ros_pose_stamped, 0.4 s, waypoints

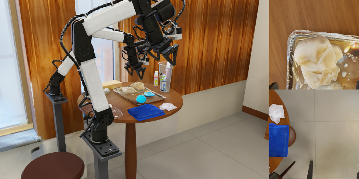R 275 -357 314, 49 -1 -87, -1 -100 1, 94. L 471 159 99, 23 3 -97, 10 -100 0, 94. Camera -335 -1098 518, 50 80 -32, 85 -53 0
right_pose: {position: {x: 0.2750, y: -0.3571, z: 0.3143}, orientation: {x: 0.968, y: -0.004, z: 0.252, w: 0.004}}
right_gripper: {position: 0.0940}
left_pose: {position: {x: 0.4706, y: 0.1588, z: 0.0988}, orientation: {x: -0.992, y: -0.049, z: -0.119, w: 0.008}}
left_gripper: {position: 0.0940}

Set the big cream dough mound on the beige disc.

left_pose: {position: {x: 0.4668, y: 0.1572, z: 0.0949}, orientation: {x: -0.993, y: -0.048, z: -0.103, w: 0.010}}
